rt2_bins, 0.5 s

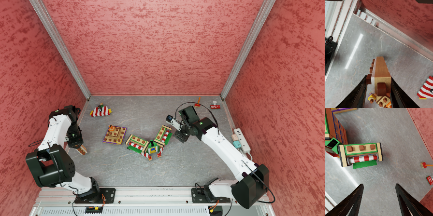R 283 -142 193, 42 26 -87, 81 -54 24, 68. L 231 430 140, -12 22 -97, 87 49 0, 43. Camera -122 -36 893, 63 -1 -77, -1 -100 1

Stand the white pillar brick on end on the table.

0 128 128 128 128 128 128 64 128 127 117 128 129 128 174
